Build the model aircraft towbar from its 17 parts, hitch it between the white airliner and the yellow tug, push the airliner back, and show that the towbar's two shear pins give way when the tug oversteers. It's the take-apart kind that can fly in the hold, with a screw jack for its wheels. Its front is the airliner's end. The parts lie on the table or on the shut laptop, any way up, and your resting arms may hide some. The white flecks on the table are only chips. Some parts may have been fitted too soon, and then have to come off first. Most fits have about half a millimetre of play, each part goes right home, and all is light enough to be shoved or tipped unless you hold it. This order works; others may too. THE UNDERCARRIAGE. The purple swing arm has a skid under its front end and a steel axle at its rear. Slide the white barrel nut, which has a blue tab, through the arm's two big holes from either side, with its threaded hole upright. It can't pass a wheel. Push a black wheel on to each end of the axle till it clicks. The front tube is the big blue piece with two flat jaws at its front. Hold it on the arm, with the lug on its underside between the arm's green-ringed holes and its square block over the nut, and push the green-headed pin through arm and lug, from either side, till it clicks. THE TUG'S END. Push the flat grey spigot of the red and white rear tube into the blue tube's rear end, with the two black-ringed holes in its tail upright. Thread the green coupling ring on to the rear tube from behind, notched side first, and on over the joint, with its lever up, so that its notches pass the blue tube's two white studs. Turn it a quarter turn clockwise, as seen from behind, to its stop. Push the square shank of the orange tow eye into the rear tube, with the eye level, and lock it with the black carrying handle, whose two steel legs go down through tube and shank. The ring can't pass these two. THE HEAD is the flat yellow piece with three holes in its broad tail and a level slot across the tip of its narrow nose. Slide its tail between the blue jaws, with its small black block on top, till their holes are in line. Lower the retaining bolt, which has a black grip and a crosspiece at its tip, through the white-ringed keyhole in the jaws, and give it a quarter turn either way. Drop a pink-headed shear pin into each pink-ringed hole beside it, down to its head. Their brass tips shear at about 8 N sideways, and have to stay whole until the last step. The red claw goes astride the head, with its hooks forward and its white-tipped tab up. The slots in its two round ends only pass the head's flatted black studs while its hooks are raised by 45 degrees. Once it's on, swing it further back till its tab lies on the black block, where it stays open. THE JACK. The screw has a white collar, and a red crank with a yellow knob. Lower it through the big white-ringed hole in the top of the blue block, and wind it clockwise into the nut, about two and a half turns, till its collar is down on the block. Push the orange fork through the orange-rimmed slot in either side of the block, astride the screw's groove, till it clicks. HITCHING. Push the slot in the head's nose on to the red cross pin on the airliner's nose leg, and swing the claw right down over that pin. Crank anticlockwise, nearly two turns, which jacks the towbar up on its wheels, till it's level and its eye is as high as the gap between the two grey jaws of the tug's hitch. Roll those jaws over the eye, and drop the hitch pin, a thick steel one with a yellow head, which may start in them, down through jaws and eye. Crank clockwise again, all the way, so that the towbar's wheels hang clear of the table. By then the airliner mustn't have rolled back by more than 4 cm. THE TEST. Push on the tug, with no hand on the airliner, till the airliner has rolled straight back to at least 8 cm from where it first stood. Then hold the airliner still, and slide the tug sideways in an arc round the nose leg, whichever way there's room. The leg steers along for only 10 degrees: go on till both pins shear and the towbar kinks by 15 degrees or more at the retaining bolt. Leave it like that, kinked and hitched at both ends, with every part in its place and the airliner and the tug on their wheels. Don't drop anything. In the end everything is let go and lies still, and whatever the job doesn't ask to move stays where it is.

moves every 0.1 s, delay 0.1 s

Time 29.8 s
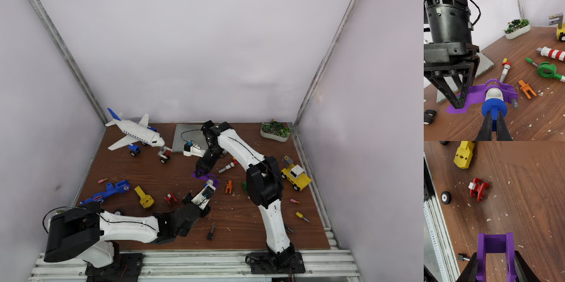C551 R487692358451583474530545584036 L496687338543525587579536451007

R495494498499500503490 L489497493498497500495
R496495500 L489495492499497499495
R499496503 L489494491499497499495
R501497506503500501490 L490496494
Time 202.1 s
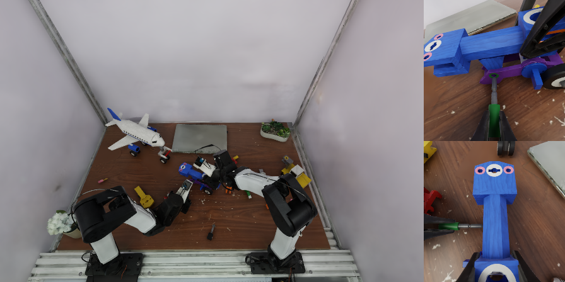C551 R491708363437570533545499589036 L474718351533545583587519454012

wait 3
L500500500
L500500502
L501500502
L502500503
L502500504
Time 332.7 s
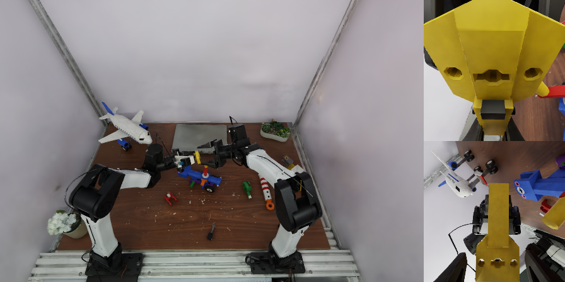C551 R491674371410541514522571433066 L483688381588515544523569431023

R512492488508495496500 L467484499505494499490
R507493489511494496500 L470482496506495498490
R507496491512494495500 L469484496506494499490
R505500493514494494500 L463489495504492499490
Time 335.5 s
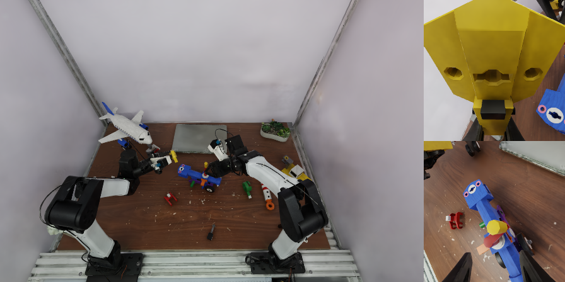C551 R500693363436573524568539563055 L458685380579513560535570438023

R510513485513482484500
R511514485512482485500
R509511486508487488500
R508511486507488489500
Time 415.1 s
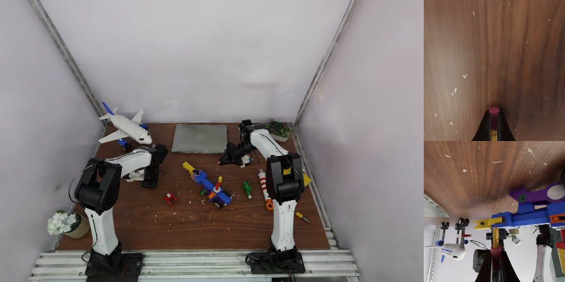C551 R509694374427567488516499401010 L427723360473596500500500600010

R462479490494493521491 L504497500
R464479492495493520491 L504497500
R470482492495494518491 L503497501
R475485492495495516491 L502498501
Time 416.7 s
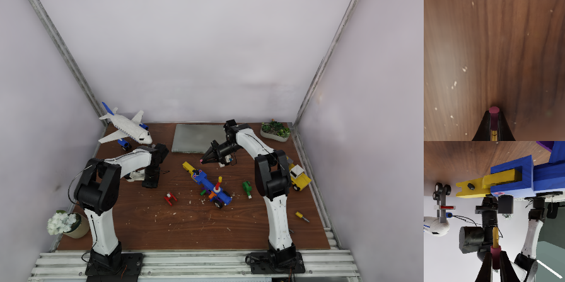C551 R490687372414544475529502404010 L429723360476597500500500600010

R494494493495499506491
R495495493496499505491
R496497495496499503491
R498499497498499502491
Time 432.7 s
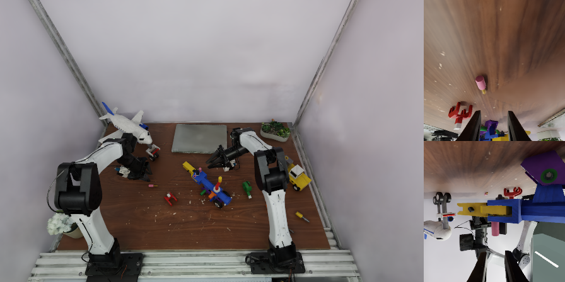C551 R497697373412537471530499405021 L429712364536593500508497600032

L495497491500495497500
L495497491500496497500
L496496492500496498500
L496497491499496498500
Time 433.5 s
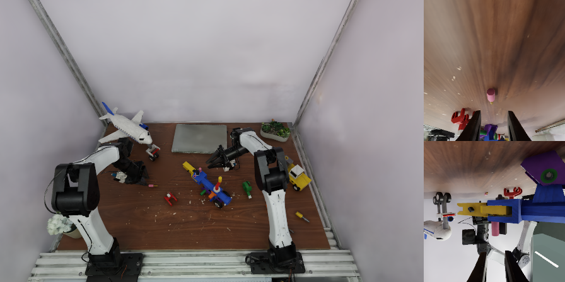C551 R497697373412537471530499405021 L426715361537593499502501600032

L500492495
L501492494
L501492495
L500493496
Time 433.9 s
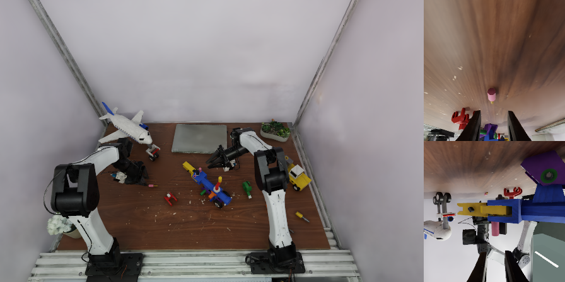C551 R497697373412537471530499405021 L426714361537593499501500600032

L500496497
L500500497
L501501497
L500501498
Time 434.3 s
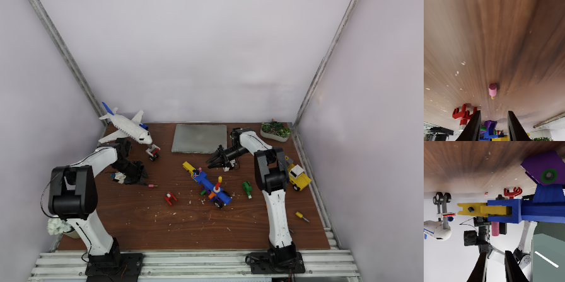C551 R497697373412537471530499405021 L426713360539592501500499600032

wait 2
L503508501501500500500
L506514504
L507515506502500501500
L507516508503501501500
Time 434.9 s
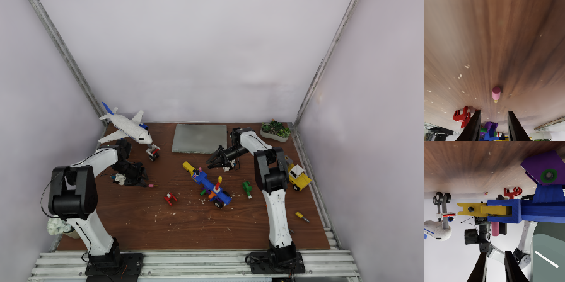C551 R497697373412537471530499405021 L426715359539592501499500600032

L508518506
L507519504
L506518504
L504516504
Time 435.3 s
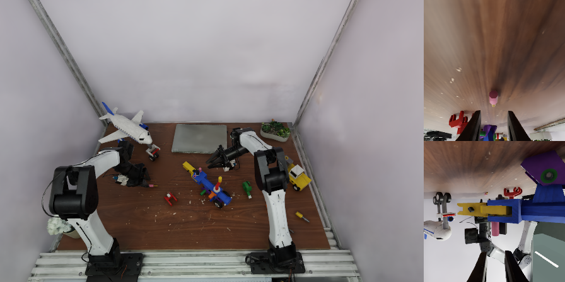C551 R497697373412537471530499405021 L427717360539592503499497600032

L504516502498501501500
L505516501
L505517499497501501500
L505516499
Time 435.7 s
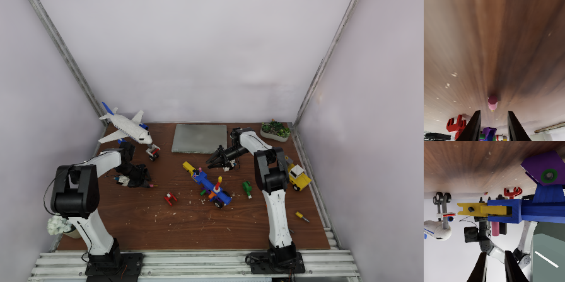C551 R497697373412537471530499405021 L428719360539592502499498600032

L503514499
L503512500
L502511501
L502510501
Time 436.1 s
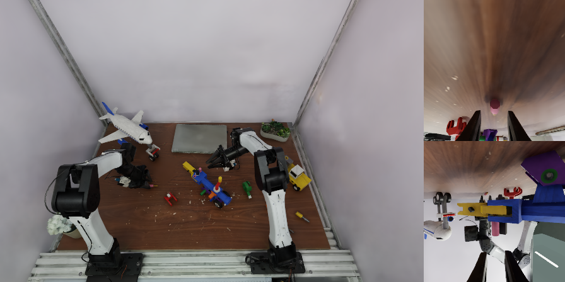C551 R497697373412537471530499405021 L429720360539592502499498600032

L502510501
L502510501
L502509501499502501468
L501505501500501501468
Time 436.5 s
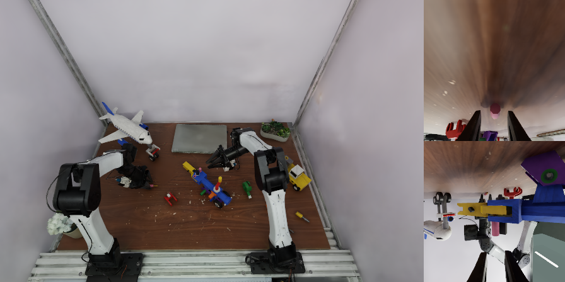C551 R497697373412537471530499405021 L429722360539592500500500600022

L500501502500501501489
L499501502501500501491
L499501502501500501491
L499501502500500501491
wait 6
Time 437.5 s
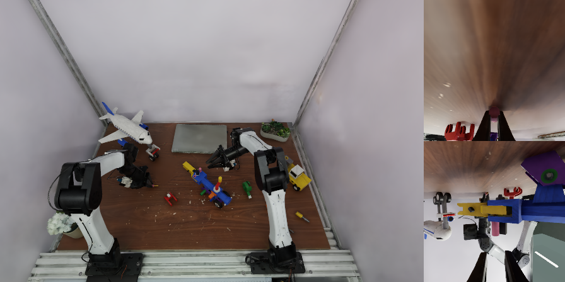C551 R497697373412537471530499405021 L430723360539592500500500600010

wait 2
R507485492502502493500 L499486498500501501491
R515469485503503486500 L498472497500503501491
R514469485503503487500 L501471500504506502491
R510472490503502492500 L505474501507509501491
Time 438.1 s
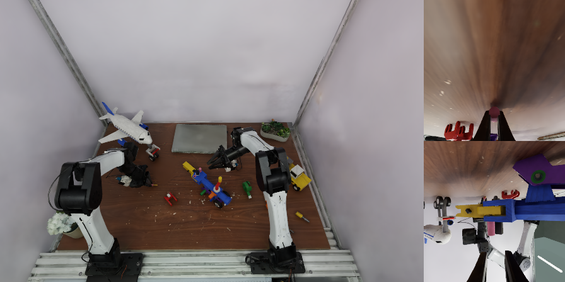C551 R499692371415545474529499404021 L429720361536593500501500600010

R506488492500501496500 L508478501510511501491
R504501493497501497500 L508479504512512501491
R503501494497501498500 L510481508515515502491
R503500494497500498500 L512484511518518503491
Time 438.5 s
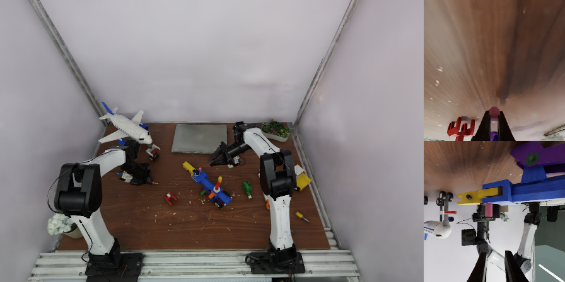C551 R500689371416548475528500404021 L430718362533594502510494599010

R502498495 L515487511519520504491
R501497497 L515488509520521505491
R500496498 L515487510521521505491
R500496499 L515485512521522505491
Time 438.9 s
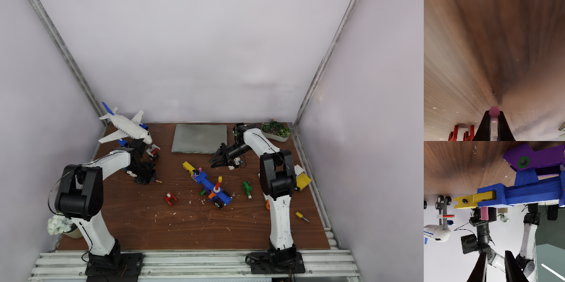C551 R500690370417549474528497404021 L435718365529595510529481594010

R500496499 L516484514522522505491
R500496499 L516484514522522505491
R500497500 L517483512522522505491
R500498500 L517481513522522505491
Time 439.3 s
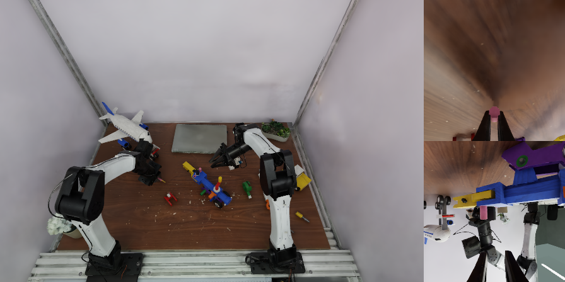C551 R501689369417549474528497404021 L440719366525595519548471582010

L518479513523521506491
L519478513523521506491
L519477512523521506491
L520475513524521506491
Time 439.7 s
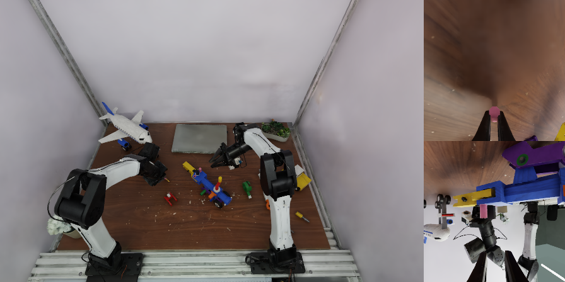C551 R501689369417549474528497404021 L445718368523593529566463566010

L520474513524521506491
L521473512525521506491
L521471512525520506491
L522470511525520506491
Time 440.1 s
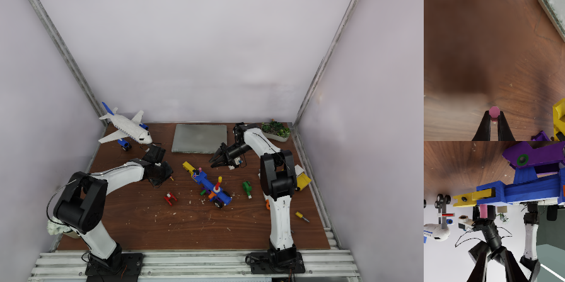C551 R501689369417549474528498404021 L452716370523589540580459544010

L523467511526520506491
L523466511526520506491
L523465509526519506491
L524463509527519506491
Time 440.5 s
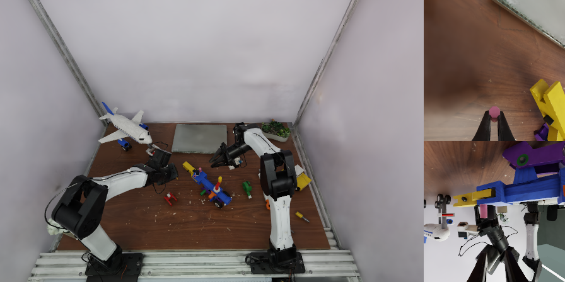C551 R501689369416549474528498404021 L458713370525583551589460521010

L525461507528518506491
L525460506528518506491
L525457504528517505491
L524456503529517505491
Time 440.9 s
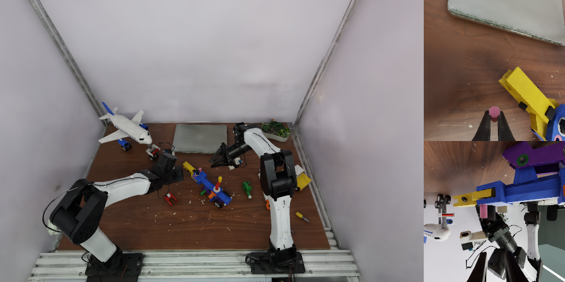C551 R501689369416549474528498404021 L465709370528574561594467498010

L524454501529516505491
L524453500530515505491
L524451498530515505491
L523449496530514504491
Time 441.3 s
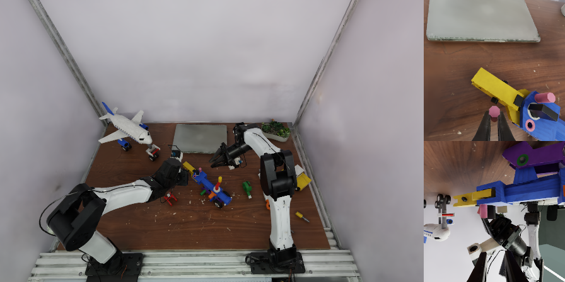C551 R501689369417549474528498404021 L473704367533564570594477476010

L522447495530513503491
L521447495529511501491
L517451496526509499491
L511464498520507499491
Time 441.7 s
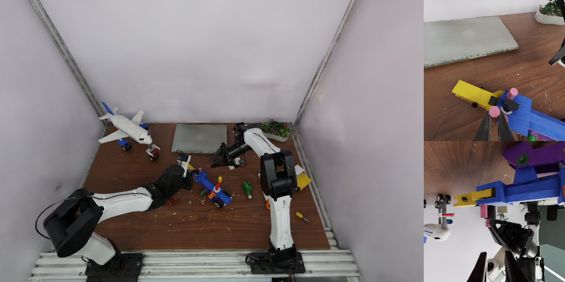C551 R501689369416549474528498404021 L480696364539549578591492459010

L506475498514505498491
L504482498511504498491
L504485497509504497491
L504487498508503497491
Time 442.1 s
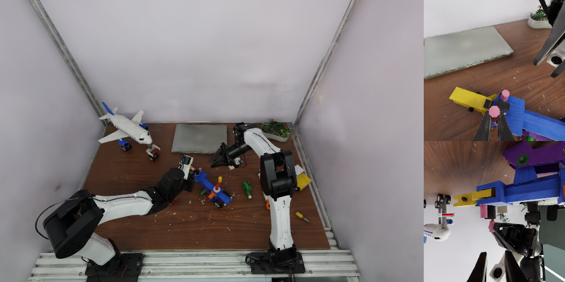C551 R501689369416549474528498404021 L481695363540545580590497457010

L505489498507503497491
L505491498506503498491
L505495497506504499491
L504493498505504498491
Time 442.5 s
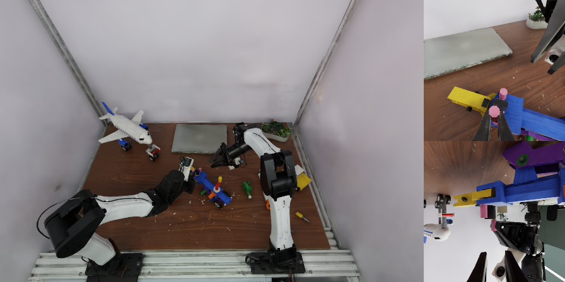C551 R501689369417549474528498404021 L481696363541543580590497456010

L504491499505503498491
L504487500505503497491
L504488499505503497491
L504487499505503497491
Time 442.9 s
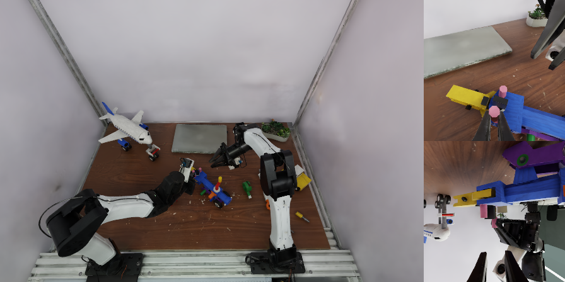C551 R501689369416549474528498404021 L481697362541543580590498456010

L503488499505503497491
L503488499504503497491
L503489499503502498491
L503490500502502498491
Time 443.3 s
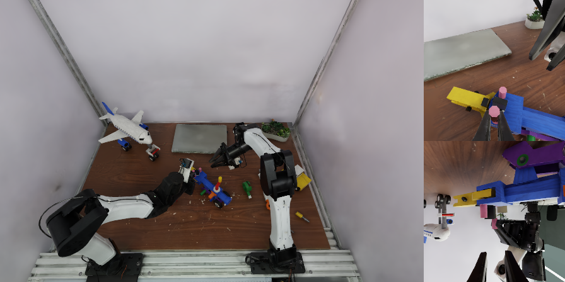C551 R501689369416549474528498404021 L481696362542541581589499455010

L502491499
L502493499
L501496500
hold
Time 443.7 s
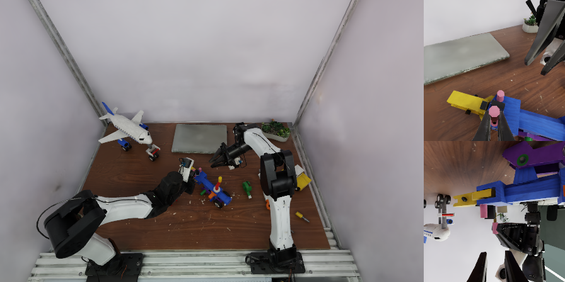C551 R501689369416549474528498404021 L482694362543539581589499454010

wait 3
L499502500
L500504500501500500491
L500506500
L499508500
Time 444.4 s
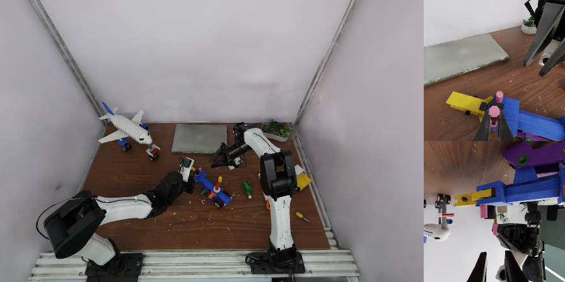C551 R501689369416549474528498404021 L482694362544538581588498453010

L499511500
L500513500
L500514500
L499514500
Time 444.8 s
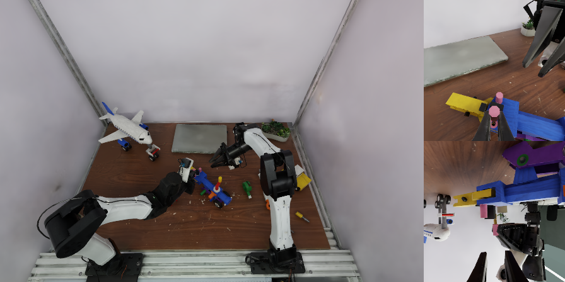C551 R501689369416549474528498404021 L482694362545536582588498453010

L499514499
L499513499
L499514500
L499515500
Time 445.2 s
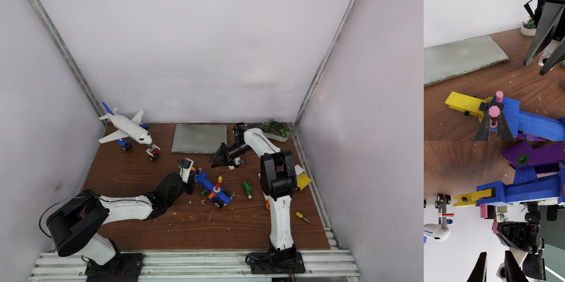C551 R501689369416549474528498404021 L482695362545536582588498453010

L499516500
L499516499
L499516499
L499515500
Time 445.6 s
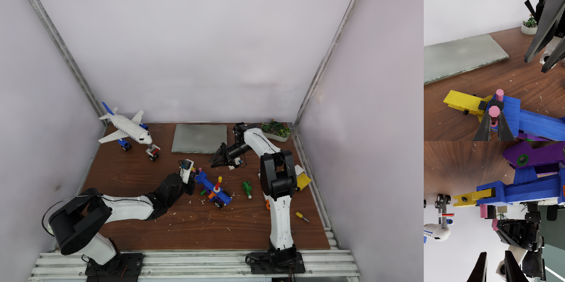C551 R501689369416549474528498404021 L482696362545536582588498453010

L499516500
L499516500
L499514499
L499514499
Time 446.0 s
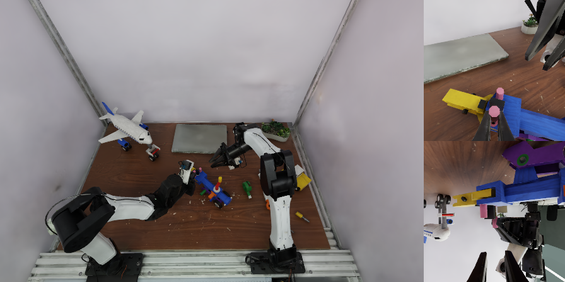C551 R501689369416549474528498404021 L482697362545536582588498453010

L499514499498500503491
L498514499498500503491
L498514499498500503491
L498514499498500503491
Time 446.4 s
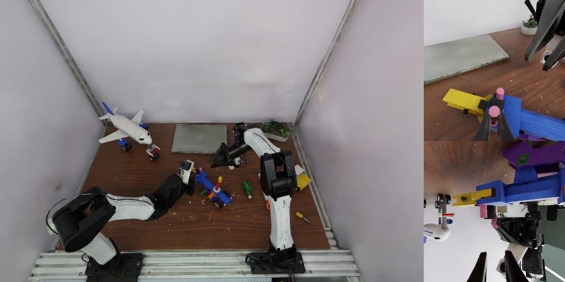C551 R501689369416549474528498404021 L482697362545535582588498453010

L498514498497500503491
L498513497497500503491
L500500500500500500491
hold
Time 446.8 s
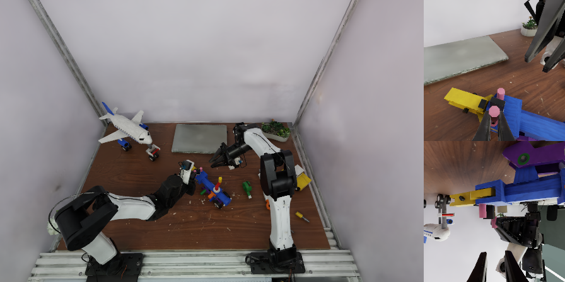C551 R501689369416549474528498404021 L483697363545534583588498453010

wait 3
L498500500
L498500500
L498500499
L499501498
L499501498
L499502498
L500500500
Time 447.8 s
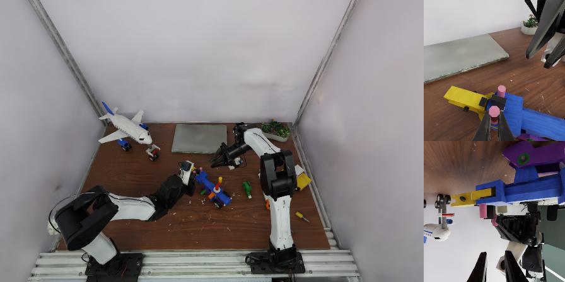C551 R501689369416549474528498404021 L482699362545535582588498453010

L501496501
L502495502
L502494502
L501494502
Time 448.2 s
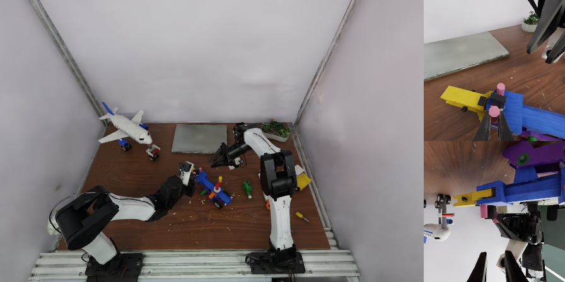C551 R501689369416549474528498404021 L482700362545536582588498453010

L502494502
L502494502
L502494502
L501494502
L501494502
L501494502
L501495502
L501495502
L501496501
L501497501
L501497501
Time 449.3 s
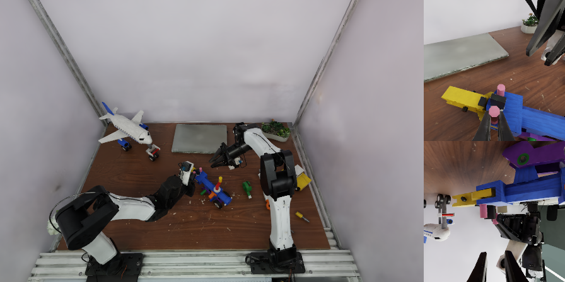C551 R501689369416549474528498404021 L482699362545535582588498452010

L501498501
L501498500
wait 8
L500500501
L500502501499500501491
L501503500
L502504499499500502491
L502506498498501503491
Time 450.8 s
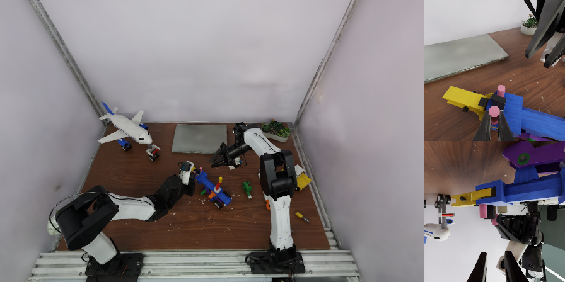C551 R501689369416549474528498404021 L483698362545534582588498452010

L500508499498500503491
L500510499497500504491
L499511499497500504491
L499511499497500504491
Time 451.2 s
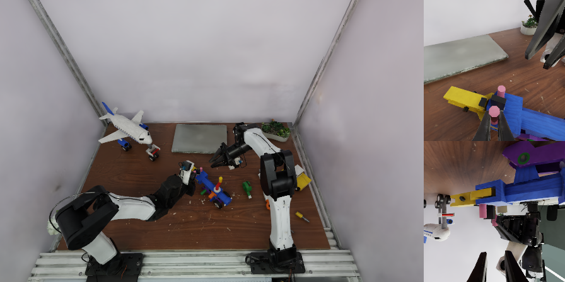C551 R501689369416549474528498404021 L483698363545534582588498452010

L499511499497500504491
L499511498497500503491
L499511498497500503491
L499511498497500503491
